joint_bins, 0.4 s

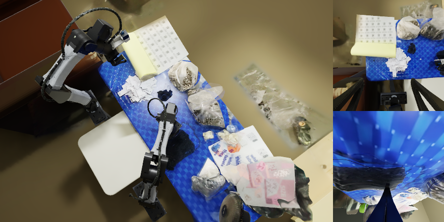R joints 42 122 92 -67 19 -61, 314 -97 52, 14 -31 -94, 96 26 6, 0. L joints 12 78 98 -83 6 12, 282 350 314, 47 -1 -88, -3 -100 0, 93. Camera 185 -204 1256, 13 20 -97, 83 -56 0

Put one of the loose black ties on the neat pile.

128 128 128 128 127 128 0 128 128 128 128 128 128 255
